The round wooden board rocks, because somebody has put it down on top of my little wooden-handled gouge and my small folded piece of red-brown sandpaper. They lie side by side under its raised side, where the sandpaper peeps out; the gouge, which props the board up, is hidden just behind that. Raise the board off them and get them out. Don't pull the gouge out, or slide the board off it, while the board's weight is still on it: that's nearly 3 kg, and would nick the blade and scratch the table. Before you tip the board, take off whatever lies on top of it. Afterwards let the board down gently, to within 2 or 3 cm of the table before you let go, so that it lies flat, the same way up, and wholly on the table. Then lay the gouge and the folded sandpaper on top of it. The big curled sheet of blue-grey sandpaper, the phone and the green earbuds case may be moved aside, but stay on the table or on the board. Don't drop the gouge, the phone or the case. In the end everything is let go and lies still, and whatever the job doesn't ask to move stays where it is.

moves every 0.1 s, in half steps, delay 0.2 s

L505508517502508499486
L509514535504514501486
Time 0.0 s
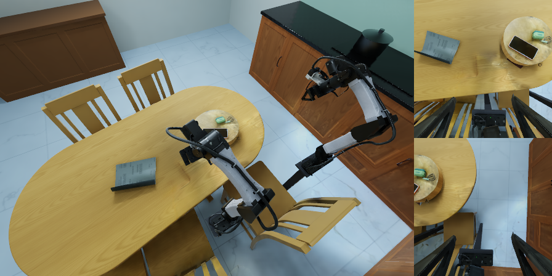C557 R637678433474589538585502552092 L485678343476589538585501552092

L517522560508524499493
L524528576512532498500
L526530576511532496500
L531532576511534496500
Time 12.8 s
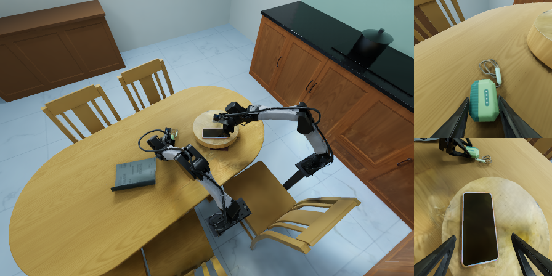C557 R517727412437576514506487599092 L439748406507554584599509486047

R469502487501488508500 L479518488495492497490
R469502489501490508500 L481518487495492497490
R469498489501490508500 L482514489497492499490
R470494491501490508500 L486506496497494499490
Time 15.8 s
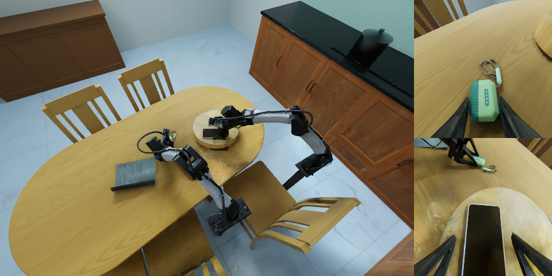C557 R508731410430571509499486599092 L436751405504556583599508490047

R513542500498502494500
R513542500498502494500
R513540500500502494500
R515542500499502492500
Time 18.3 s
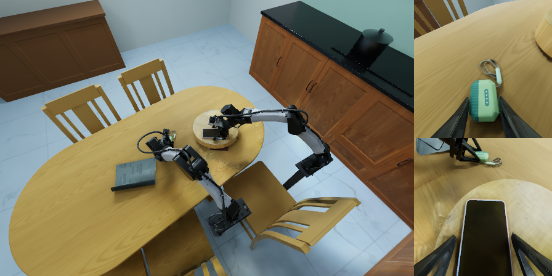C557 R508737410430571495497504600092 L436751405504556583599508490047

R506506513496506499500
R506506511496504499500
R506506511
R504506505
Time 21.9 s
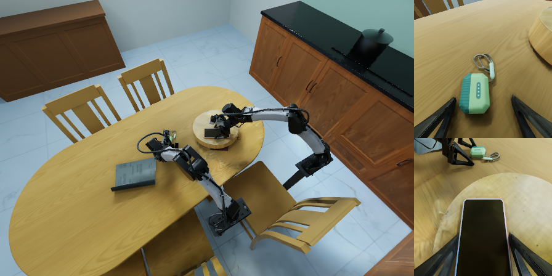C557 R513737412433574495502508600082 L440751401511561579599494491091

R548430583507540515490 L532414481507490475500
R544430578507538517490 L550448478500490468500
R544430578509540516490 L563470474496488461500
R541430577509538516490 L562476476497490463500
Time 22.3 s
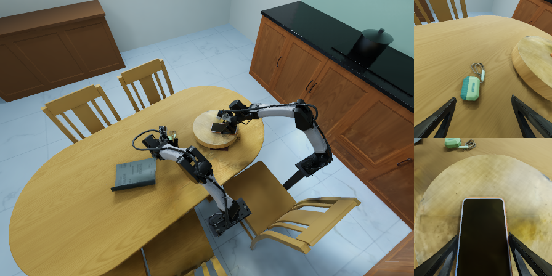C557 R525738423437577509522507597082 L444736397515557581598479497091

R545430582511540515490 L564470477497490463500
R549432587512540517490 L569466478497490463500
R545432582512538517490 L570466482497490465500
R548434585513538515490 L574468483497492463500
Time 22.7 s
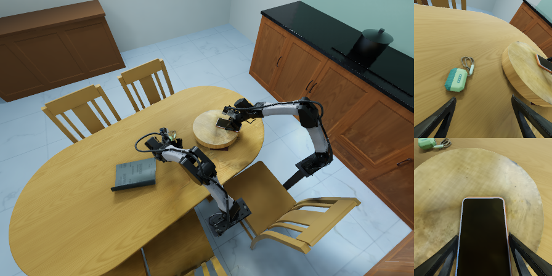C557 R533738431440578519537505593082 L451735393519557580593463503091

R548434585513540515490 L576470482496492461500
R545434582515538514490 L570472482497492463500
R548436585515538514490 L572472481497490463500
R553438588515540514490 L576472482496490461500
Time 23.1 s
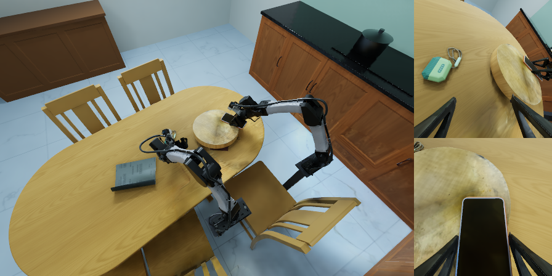C557 R542739441445578531552503585082 L460732391525555579585448509091

R551440582515538514490 L572472483497492463500
R553442586515540514490 L570472484499492463500
R555446585517540513490 L570476484499492463500
R553448582517538513490 L567480485497492463500
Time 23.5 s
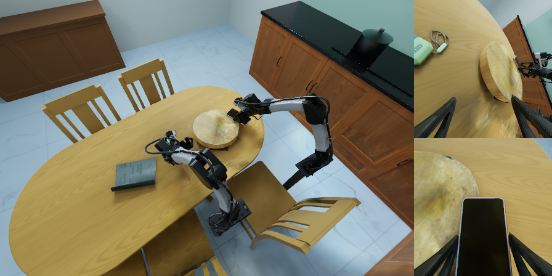C557 R551739450452577541566501575082 L470729388531552579573433515091

R553466580516538512490 L566484489496492461500
R540470578516534516490 L565488492496490461500
R523472566516528518490 L560492491495492464500
R514502550513522515490 L560498496494492460500
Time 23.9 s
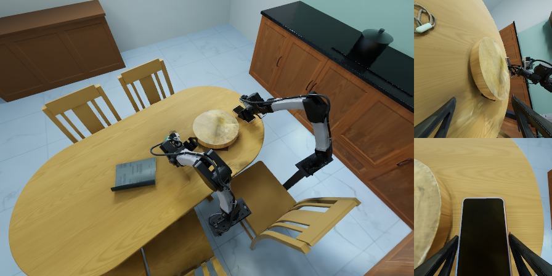C557 R563743461463576553580497560082 L479728387536547580558421520091

R505524536510516512490 L555504501495490459500
R500536527507510510490 L552508500494492460500
R497514522505508509490 L542502495492494469500
R493494525508506512490 L535506499493494471500
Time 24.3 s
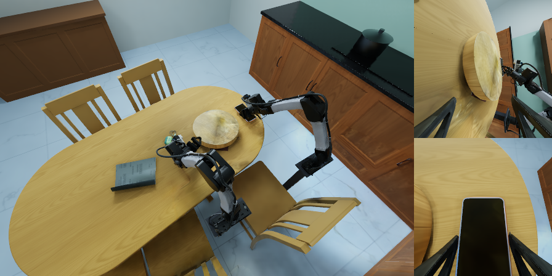C557 R565748465465574557584497554082 L485729388540542581545414523091

R490486526510504512490 L535514505495494472500
R489494525510504512490 L537520505494494468500
R492500521507504508490 L538528500489496466500
R495502518504504507490 L530532495486496471500
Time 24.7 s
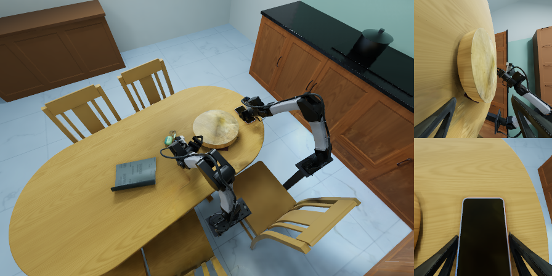C557 R566752465465574558585498553082 L488729390541537583534409524091

R497502516504504505490 L526530496488498476500
R497502518504504505490 L524528497492498482500
R497502516504504505490 L525530498492498482500
R497502518504504505490 L527534498491498480500
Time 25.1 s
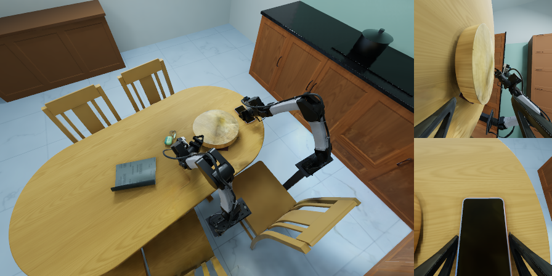C557 R565752466465573559585498553082 L491731391543535583524407527091

R497502518504504505490 L525534498491498480500
R498502513503504503490 L523528495491498484500
R498502513 L520522489491500486500
R498502513 L518518490493500492500
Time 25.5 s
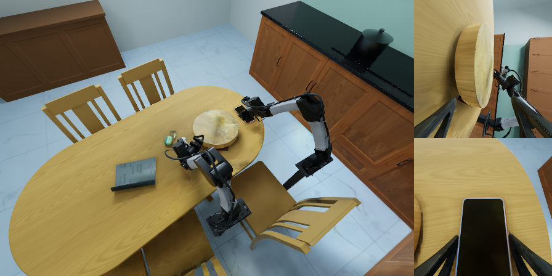C557 R565752466464572559585499553082 L492733393544533584518406528091

R499500511 L516516491496502493500
R499500511 L516518491496502495500
R501500510 L516518491496502495500
R501498510 L512514492
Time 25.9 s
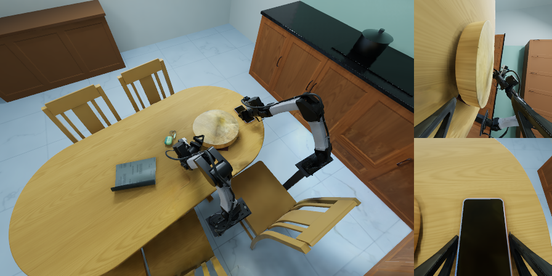C557 R565752466464572560585500552082 L492733393544533583515406529091

R501498510 L509508495
R499498509 L503502497
R499498509
R501498508
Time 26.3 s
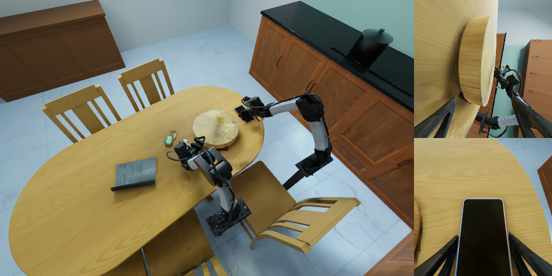C557 R565752466464572560585500552082 L494735392546533583514406530091

R499498509
R501498510503500501514 L501514504
R499498509503500501511 L504526505
R502474506503500501509 L507540508
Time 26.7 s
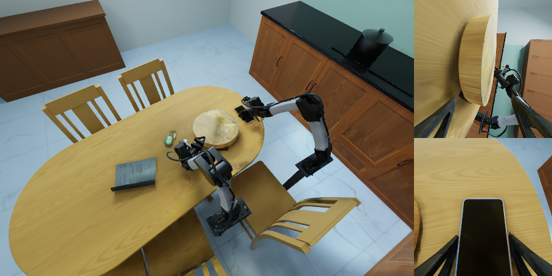C557 R565752467464572560585500552082 L494735392546533583514406530091

R502448493 L507544510
R504424473502494499500 L510532518
R503400457504488505500 L511522522
R498384446507484508500 L510514526496496499500
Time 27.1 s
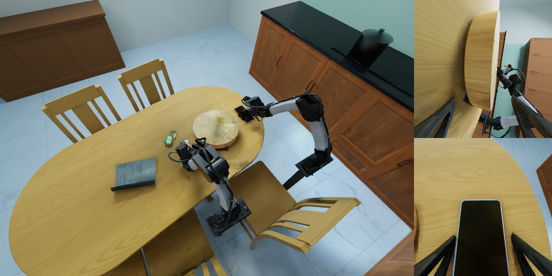C557 R566752467465573560586499551091 L496741394547532582514405528091

R491386433510476512500 L507512527496494499500
R483400415511470513500 L503512530494492500500
R481420401509464514500 L502510533494492500500
R479436421506470513500 L496510527494492502500
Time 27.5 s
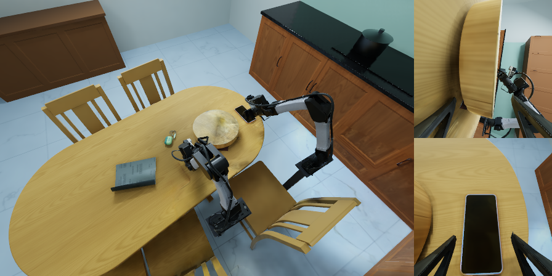C557 R570744460465573559584497554091 L499742397548531582514405527091

R479436421504468513500 L495512529494492502500
R478434412505466515500 L493512532495490504500
R480430397505462515500 L496510535495492504500
R476432417505468515500 L492510528495490504500
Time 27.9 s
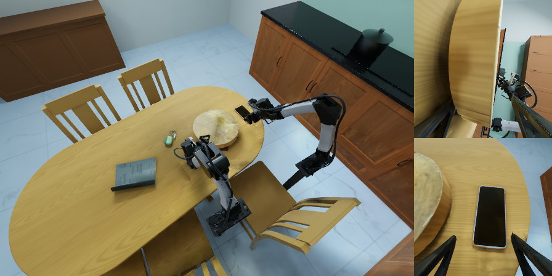C557 R571741449458572555578496563091 L502742400549530581513405527091

R479436423505468515500 L486510521495490504500
R482442424505470515500 L482510516495490504500
R485446419504470513500 L481510514495490504500
R481442428505472515500 L481510514495492504500
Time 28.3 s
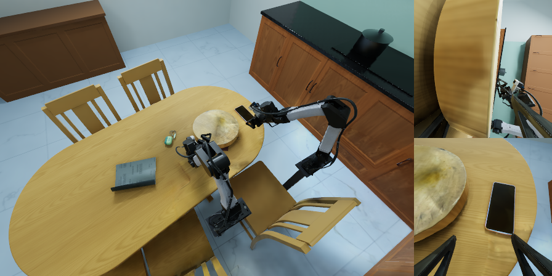C557 R572737438451571551570497572091 L503742402550531581513405528091

R482444438505476515500 L481510514495492504500
R483450453502480514500 L484510509497492503500
R483454455502480514500 L489510504497494503500
R484456457502482512500 L492510501497494503500
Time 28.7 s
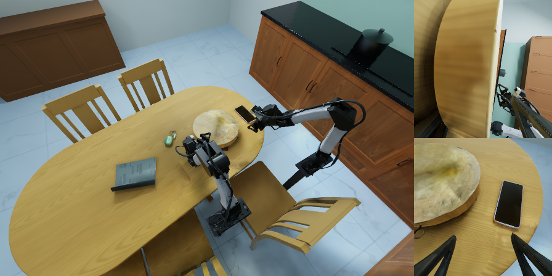C557 R572735430446570547563497577091 L502742404548531582513405528091

R485454454502482512500 L492510501
R484452457502482514500 L494510500
R487456458502482512500 L494510500
R488458456502482512500 L496510499
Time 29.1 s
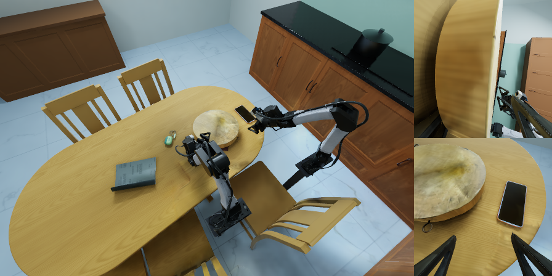C557 R571734427444569545561497579091 L502742404547532582514405529091

R485458461502482512500 L495510497
R487458466502484512500 L495510497
R486460471502486512500 L495510497
R487460473502488512500 L495510497
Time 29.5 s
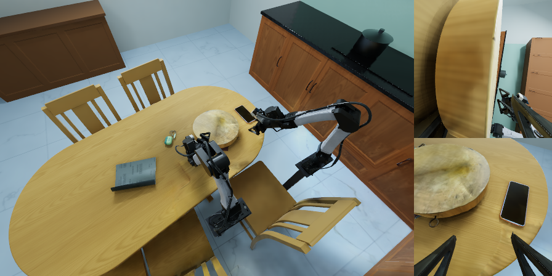C557 R572733425442569544558497581091 L502742404547532582514405529091

R485462473502488512500 L497510497
R486460475502488512500 L497510497
R488464481501490510500 L495510497
R492478488500494506500 L497510497
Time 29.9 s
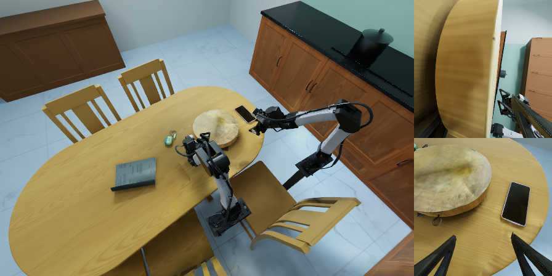C557 R571732424441568543557498582091 L502742404547532582514405529091

R496494493 L495510497
R499500496 L495510497
L497510497
L497510497
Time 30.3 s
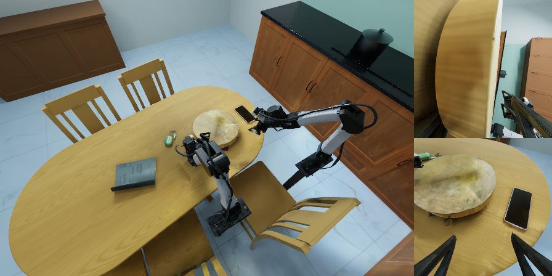C557 R570728422437566541554500584091 L502742404547532582514405529091

L497510497
L497510497498498501495
L495510497498498501495
L497508497498498501491
L499504496498498501491
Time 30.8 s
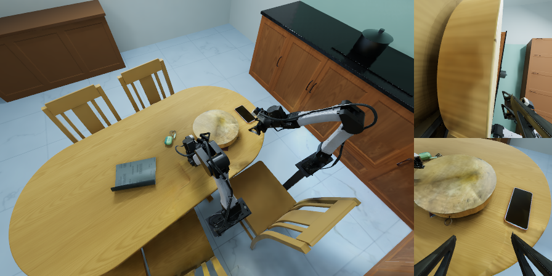C557 R570728422436566541554500584091 L501742404546532582514405529088

L499502498500500500491
L503498497501502497491
L507496496501504497491
L507492496501504497491
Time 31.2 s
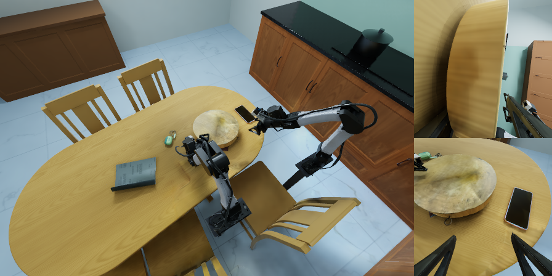C557 R570728422437566541554500584091 L500744404544534583514406531074

L507490496504504499491
L506488498504504499491
L506488498504504499491
L504486501504504499491
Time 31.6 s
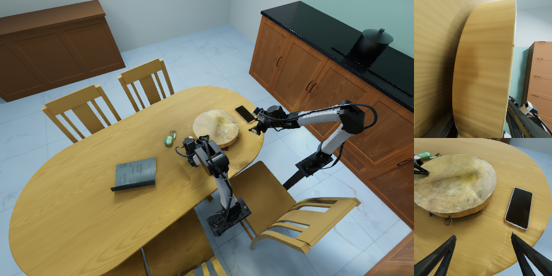C557 R570728421437566541554500584091 L500745404544535583514406532061

L504488501504504499495
L504488501504504501495
L504476499503504501495
L501462497503504501506
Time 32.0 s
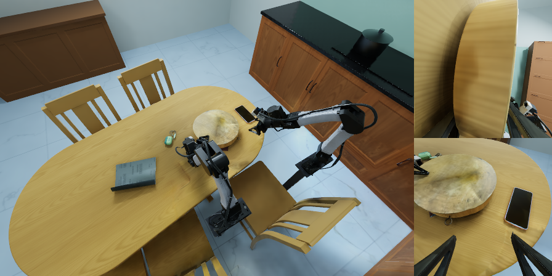C557 R570728421437566541554500584091 L501745404544535583513406532059

L501450497
L500438500505504503500
R498500486501498502500 L504418507499502504500
R496500474501494502500 L505396517494500508500
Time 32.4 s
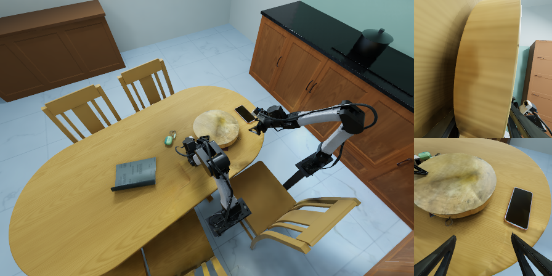C557 R570728421437566541554500584091 L501744403545536582514407534059

R495500464501492502500 L514374525492494513500
R494498462501492504500 L524364530493488517500
R495498470501494504500 L524376528498488513500
R494498462501494504500 L533378531498484513500
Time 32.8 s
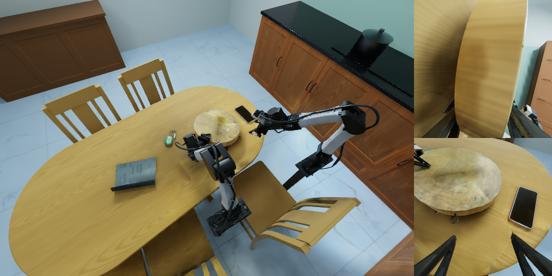C557 R569728417435566538550500587091 L503738402543548577517412545060

R494498454501494504500 L542376533497480511500
R494498460501496504500 L540380533500480513500
R492498461502496506500 L546380538499476511500
R491502459502496506500 L551376542499474509500
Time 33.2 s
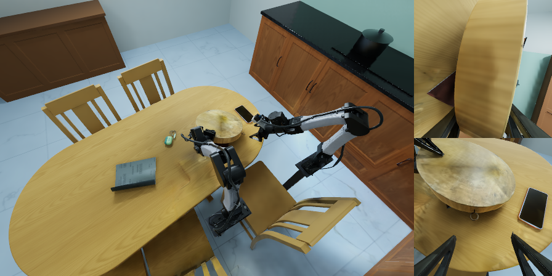C557 R568728408432565533544500590091 L509729403534559573519419556060

R492504461501496504500 L548382544501474508500
R488506462501496504500 L550382551501472508500
R483504461503494503500 L554380556500470506500
R485506467503496503500 L547386554504472507500
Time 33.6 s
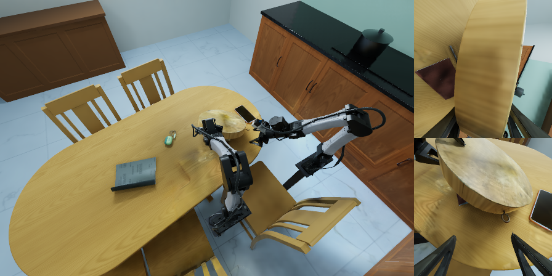C557 R566728400428563529538501592091 L517722404523569569517427567060

R478516471503496503500 L545386563504470505500
R469526474501494502500 L542382573502470506500
R472534479 L536388573506472504500
R465544488501496496500 L531390583506474504500
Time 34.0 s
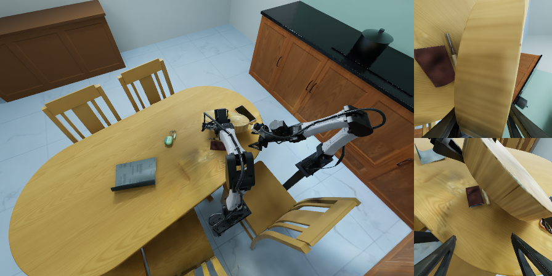C557 R562727393423559526532501595091 L525714408513578562511437577059

R450536495501494502500 L525388593504474505500
R452530501 L517396587508476506500
R442528504501494502500 L508406584512480505500
R429524508503490503500 L501414582512484505500
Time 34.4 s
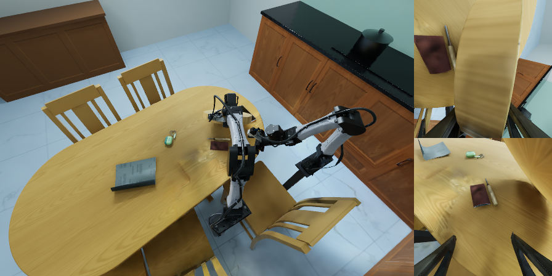C557 R558733390423560523529501596091 L531706415505586551505449586058

R424532512503490503500 L495424569516488505506
R431534514503490501500 L492436555523490505500
R444528516501492502500 L489450539523490505506
R452522515501492502500 L490462528519492507500
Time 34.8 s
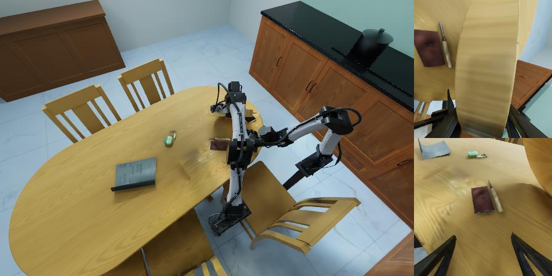C557 R549738391422559521526500596091 L533700422504588547502453588055

R457518518 L490464526517492507506
R462518520 L490464526517492507500
R466516519 L490464526517492507500
R474512519 L490464526517492507500
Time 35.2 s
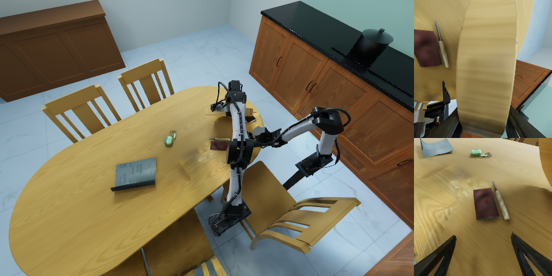C557 R543741391421559518523500597091 L533699423504588548501452588053

R474512519501498502500 L490462526517492507500
R473514519 L490462526517492507500
R471516520 L490462528517492507500
R473518519501498502500 L488462529517492507500
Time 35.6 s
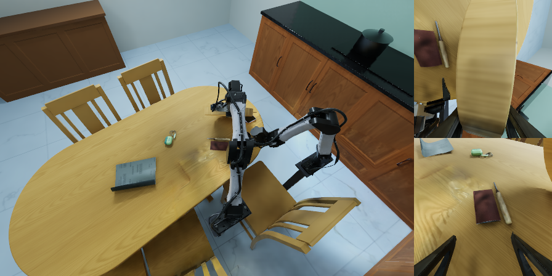C557 R540742391421558518522500598091 L533699423504588548501452588052

R479514519 L490462526519492507500
R483512518 L490464526517492507506
R486510515 L489466525517492507500
R486510515 L489464525517492507500
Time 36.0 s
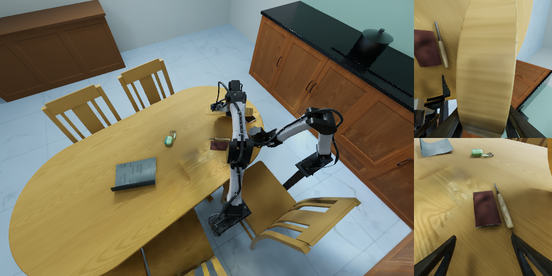C557 R538743392420558517521501598091 L533698423504588548501452588052

R486510515 L489466525517492507500
R486510515 L489466525517492507500
R491508511 L489466525517492507500
R494504506 L489466525517492507500
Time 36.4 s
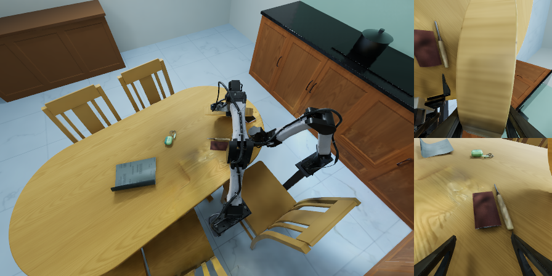C557 R538744393420558517521501598091 L533698423504588548501452588052

R495500504 L489466525517492507500
L489466525517492507500
L489466525517492507500
L489466525517492507500
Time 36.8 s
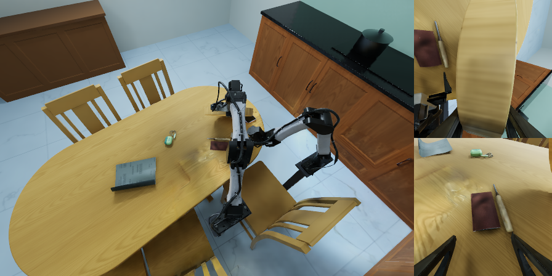C557 R537744394420558517521500598091 L533698423504588548501452588052

L489466525517492507500
L489466525517492507500
R495512497 L489466525517492507500
R487524494500504500500 L489466525517492507500
R492536494 L489466525517492507500
R496540495 L489466525517492507500
R499536498 L489466525517492507500
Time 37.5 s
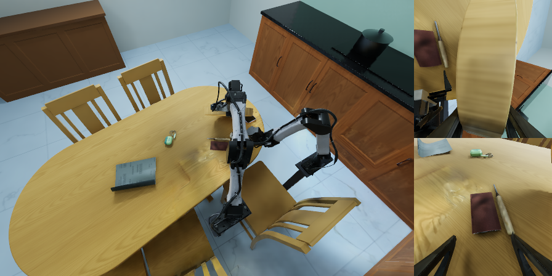C557 R535746394420557517521500598091 L533698423504588548501452588052

R500534500 L489466525517492507500
R493522504 L489466525517492507500
R484512509 L489466525517492507500
R475510508 L489466525517492507500
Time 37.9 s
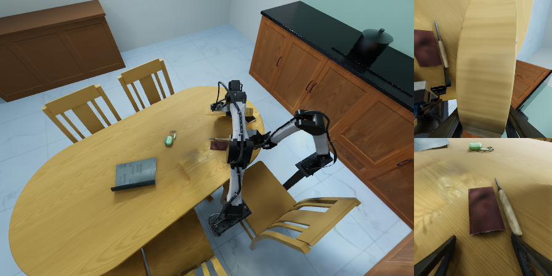C557 R534752394419557517521500598091 L533698423504588548501452588052

R474510504 L489466525517492507500
R478510503 L489466525517492507500
R485510500 L489466525517492507500
R489510497 L489466525517492507500
